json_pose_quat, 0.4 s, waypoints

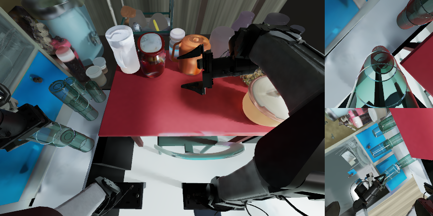R 355 -66 267, 16 93 -32, -47 -21 -85, 92. L 182 376 200, 21 18 -96, 72 -69 3, 62. Camera 55 -5 553, 50 1 -86, 1 -100 -1
{"right": {"position": [0.355, -0.066, 0.267], "rotation": [0.577, -0.775, 0.246, 0.080], "gripper": 0.092}, "left": {"position": [0.182, 0.376, 0.200], "rotation": [0.040, -0.911, -0.390, -0.132], "gripper": 0.062}}

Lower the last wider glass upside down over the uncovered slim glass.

{"right": {"rotation": [0.577, -0.775, 0.246, 0.081]}, "left": {"position": [0.174, 0.360, 0.200], "rotation": [0.039, -0.897, -0.422, -0.125], "gripper": 0.021}}
